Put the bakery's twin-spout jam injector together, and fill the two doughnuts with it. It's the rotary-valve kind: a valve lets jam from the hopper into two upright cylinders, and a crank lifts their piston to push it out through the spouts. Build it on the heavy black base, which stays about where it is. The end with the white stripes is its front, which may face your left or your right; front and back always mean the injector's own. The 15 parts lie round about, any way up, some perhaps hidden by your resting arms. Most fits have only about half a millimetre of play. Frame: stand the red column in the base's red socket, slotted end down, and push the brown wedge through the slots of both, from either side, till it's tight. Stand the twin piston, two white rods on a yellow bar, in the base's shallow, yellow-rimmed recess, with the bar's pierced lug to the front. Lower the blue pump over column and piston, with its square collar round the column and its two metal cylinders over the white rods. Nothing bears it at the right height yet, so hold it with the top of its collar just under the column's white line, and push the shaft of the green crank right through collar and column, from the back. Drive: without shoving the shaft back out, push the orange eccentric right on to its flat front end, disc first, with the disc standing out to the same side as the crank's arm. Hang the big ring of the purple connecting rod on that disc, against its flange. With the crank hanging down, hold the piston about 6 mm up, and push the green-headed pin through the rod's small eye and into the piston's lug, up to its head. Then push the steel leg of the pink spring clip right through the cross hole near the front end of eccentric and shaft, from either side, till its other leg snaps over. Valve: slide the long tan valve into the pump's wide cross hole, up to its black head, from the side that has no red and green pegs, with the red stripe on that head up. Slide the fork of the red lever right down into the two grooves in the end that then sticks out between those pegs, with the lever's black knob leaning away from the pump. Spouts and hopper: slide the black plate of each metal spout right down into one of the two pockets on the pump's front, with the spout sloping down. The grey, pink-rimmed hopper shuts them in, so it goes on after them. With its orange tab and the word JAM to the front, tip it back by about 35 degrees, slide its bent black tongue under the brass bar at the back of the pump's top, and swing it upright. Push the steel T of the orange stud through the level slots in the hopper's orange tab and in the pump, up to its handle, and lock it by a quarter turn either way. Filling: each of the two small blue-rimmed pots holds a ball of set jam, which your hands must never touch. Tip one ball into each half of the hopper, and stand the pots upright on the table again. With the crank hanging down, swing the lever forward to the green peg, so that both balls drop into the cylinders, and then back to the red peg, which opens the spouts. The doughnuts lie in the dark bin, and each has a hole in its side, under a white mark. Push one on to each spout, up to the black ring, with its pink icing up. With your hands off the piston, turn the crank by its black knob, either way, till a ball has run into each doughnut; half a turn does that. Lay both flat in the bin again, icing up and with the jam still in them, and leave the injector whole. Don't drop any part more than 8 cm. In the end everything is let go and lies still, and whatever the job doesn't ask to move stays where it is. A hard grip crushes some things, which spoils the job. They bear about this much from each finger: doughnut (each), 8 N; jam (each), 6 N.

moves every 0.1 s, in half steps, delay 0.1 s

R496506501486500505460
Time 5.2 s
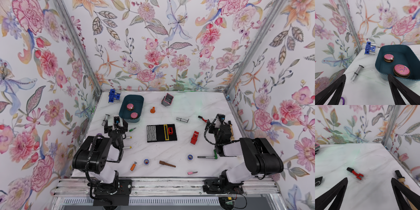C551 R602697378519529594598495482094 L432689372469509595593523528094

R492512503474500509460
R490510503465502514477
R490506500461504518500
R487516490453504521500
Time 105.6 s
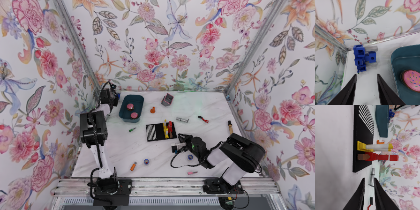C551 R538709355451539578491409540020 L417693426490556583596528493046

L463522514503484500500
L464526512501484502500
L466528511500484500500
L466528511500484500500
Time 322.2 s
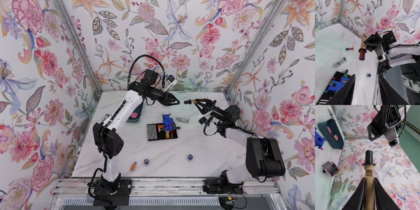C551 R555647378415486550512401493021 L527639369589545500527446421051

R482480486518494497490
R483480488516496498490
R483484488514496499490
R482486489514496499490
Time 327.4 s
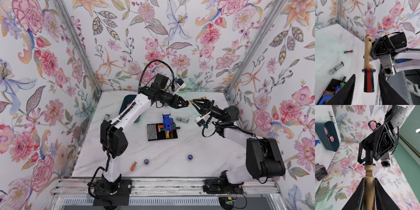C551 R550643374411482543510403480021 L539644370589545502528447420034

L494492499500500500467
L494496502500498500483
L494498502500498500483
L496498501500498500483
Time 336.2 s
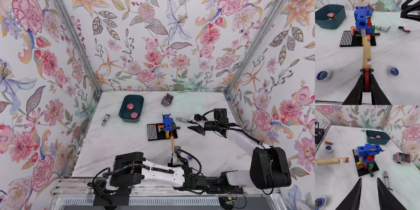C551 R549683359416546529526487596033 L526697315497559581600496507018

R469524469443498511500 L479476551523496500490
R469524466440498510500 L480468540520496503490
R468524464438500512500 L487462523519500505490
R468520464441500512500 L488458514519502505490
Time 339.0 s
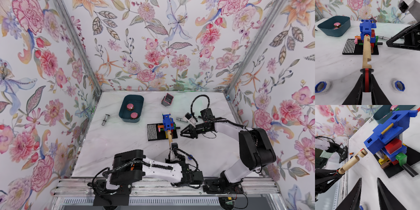C551 R539693351412547497527555579033 L523694322494549587599495509018

L502504499
hold
hold
hold
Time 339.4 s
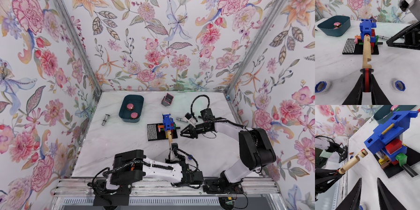C551 R539693351412547497527555579033 L523694322494550587600496509018

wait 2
L501498504
L499498508
L498498514
L498498517
L495498514
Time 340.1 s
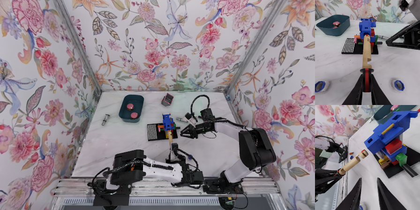C551 R539693351412547497527555579033 L524694322495550586599494509018

L491498512
L492498509
L490498507
L490496507
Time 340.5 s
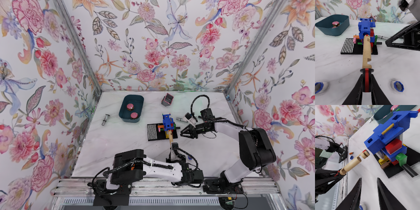C551 R539693351412547497527555579033 L524694323495550586599494509018

L490496507
L492494506
L495492504
L497492502
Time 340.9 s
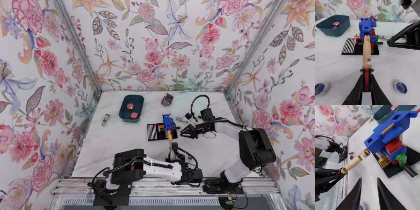C551 R539693351412548497527555579033 L523695324494550586600497509018

L498492501
L501494502
hold
hold
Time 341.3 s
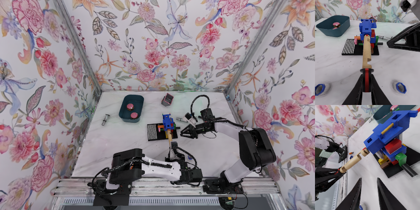C551 R539693351412548497527554579033 L523694324495550586600496509018

hold
L500498503
L499498508
L498498511
L498498511
L498498507
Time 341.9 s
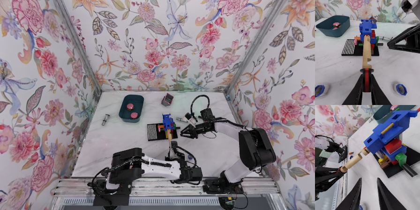C551 R539693351412548497527555579033 L522694325494550586599495509018

hold
hold
hold
hold
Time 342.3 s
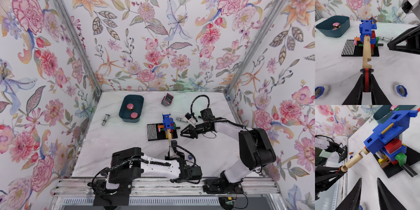C551 R539694351412548497527555579033 L522694326495550586600496509018

L499498506
L500498513
L498500517498500501490
L499500518
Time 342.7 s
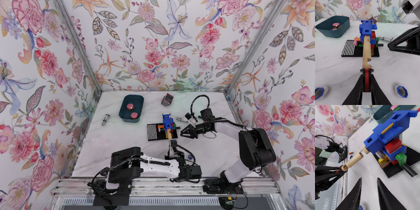C551 R539694351412548497527555579033 L522694327494550586600496509018

L499498518
L501498517500500503490
L500500510
L499500506
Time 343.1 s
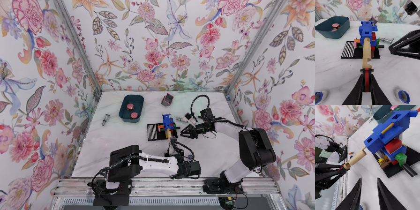C551 R539694351412548497527555579033 L522694330494551586600496509018

hold
hold
hold
hold
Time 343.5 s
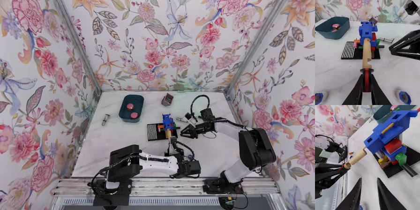C551 R539694351412548497527555579033 L522694330494551586600497509018

L500500507500500500508
L500500513
L499500516
L499498516
L501498517
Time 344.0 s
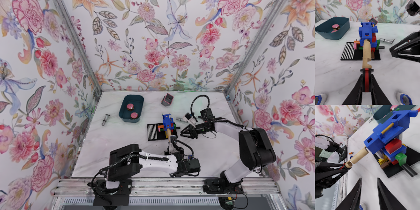C551 R539694351412548497527555579033 L522694332494550586600497509018

L501498517
L500498513
L500498507
L501500502
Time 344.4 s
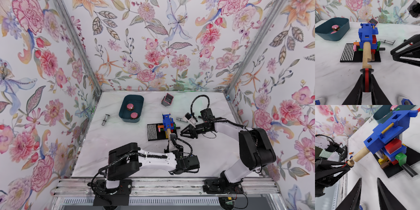C551 R539694351412548497527555579033 L521694334493551586600498509018

hold
hold
L500500507
L500500513
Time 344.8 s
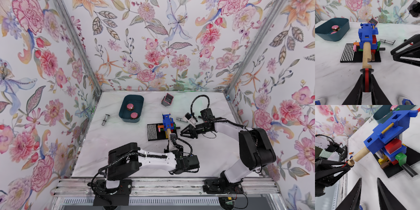C551 R539694351412548497527555579033 L521694334493551586600498509018

L499500516
L501500517
L501500517500500497500
L501500517
